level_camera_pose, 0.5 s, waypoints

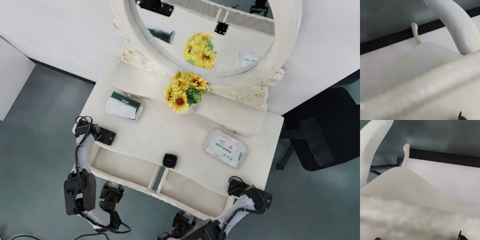R 37 1195 -198, 39 79 47, -90 21 39, 57. L -357 1189 -46, -13 74 66, -86 -41 29, 57. Camera 1238, -1 97 24, 100 1 0
R509799201539579547410521539057 L411797239487574566414459529057

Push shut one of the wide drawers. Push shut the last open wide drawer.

R514796220537570561408518535058 L420796256499566576415460533058
